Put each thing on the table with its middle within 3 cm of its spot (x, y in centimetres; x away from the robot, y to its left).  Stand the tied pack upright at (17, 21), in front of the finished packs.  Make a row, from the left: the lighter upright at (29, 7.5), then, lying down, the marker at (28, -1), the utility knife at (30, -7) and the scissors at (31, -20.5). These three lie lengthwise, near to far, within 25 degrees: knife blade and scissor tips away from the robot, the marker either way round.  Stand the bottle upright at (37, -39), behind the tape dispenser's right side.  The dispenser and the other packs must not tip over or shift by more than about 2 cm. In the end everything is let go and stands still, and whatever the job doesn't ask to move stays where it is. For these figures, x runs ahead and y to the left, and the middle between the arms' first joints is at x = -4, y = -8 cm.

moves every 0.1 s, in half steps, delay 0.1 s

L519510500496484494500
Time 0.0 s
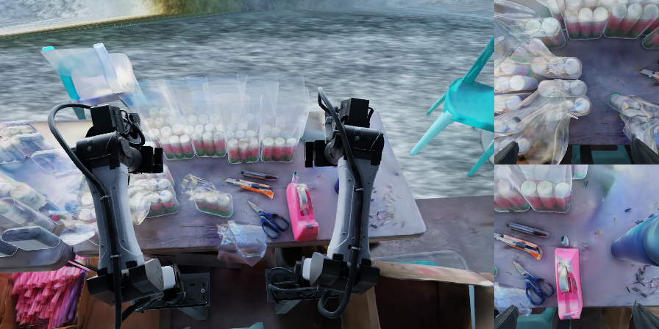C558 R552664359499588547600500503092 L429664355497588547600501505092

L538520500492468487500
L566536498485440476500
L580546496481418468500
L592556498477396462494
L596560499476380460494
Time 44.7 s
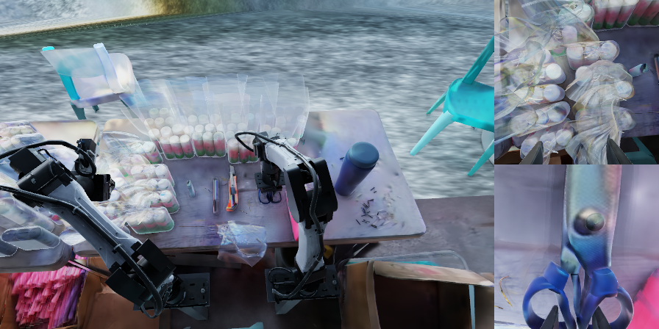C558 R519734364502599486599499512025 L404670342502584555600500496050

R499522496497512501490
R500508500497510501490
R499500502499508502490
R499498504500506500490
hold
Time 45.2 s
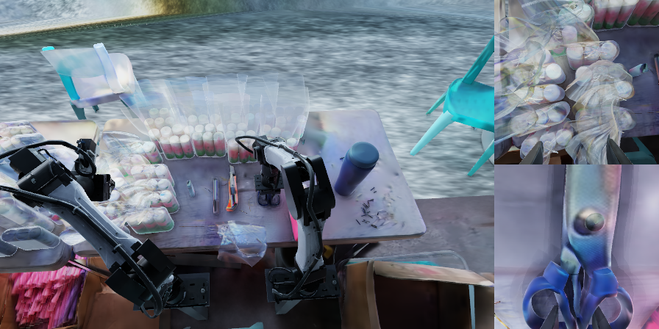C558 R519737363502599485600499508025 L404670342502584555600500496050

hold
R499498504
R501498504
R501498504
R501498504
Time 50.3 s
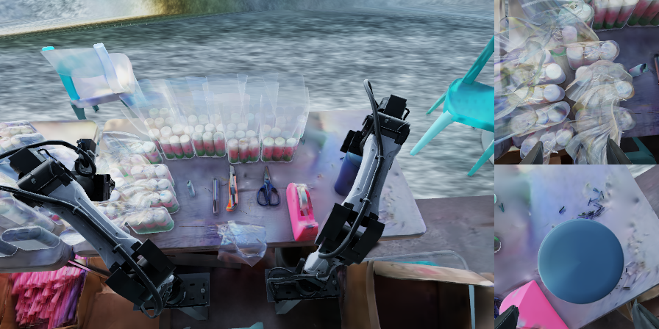C558 R586679371520591537588500453091 L404670342502584555600500496050

R509550505
R512556508497502501500
R518542517
R521530524
R525522532
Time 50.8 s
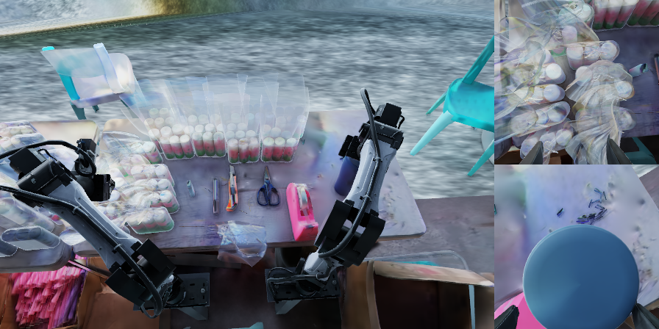C558 R588687373520591537588500453091 L404670342502584555600500496050

R525520536
R521506531
R516494522
R511492517
R511494517
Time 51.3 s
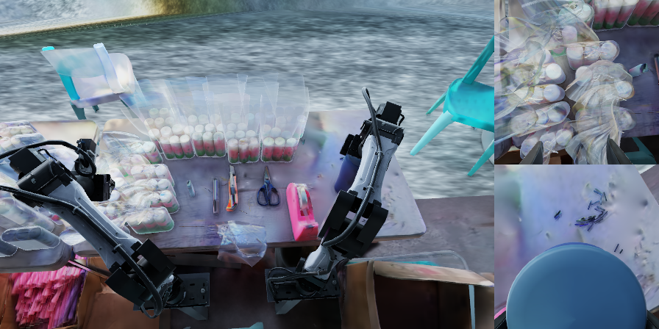C558 R590690376519592535588500453091 L404670342502584555600500496050

R511494517
R512496515
R507498509
R504500506
R503500503
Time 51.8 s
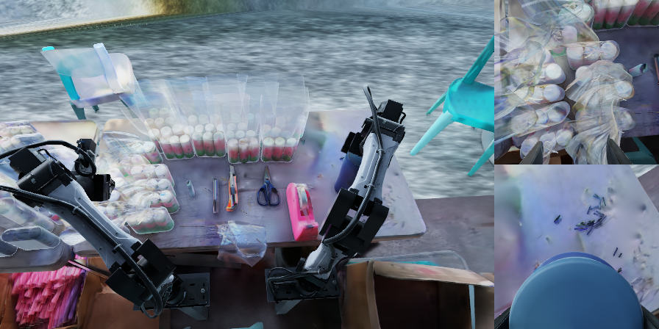C558 R591690377520591536588500453091 L404670342502584555600500496050

hold
hold
hold
R500500500500502500460
R500500500500502500460
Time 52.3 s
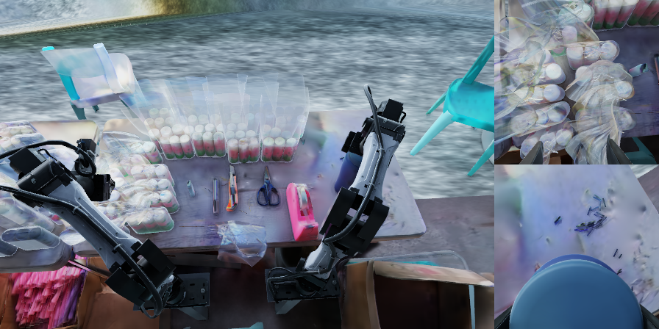C558 R591690378519591536588500453090 L404670342502584555600500496050

R500500500500502500460
R500500500500502500460
R500500500500500500460
R501468503503500499490
R502438505
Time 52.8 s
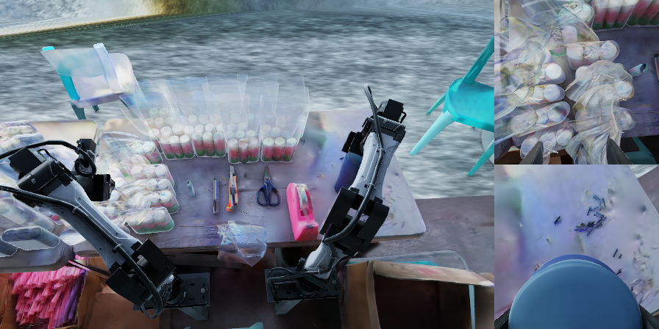C558 R591690378519592535588500453089 L404670342502584555600500496050

R481418523505494498490
R463400544512486496490
R426418574515474493490
R391448589512464496490
R376480590507462498490
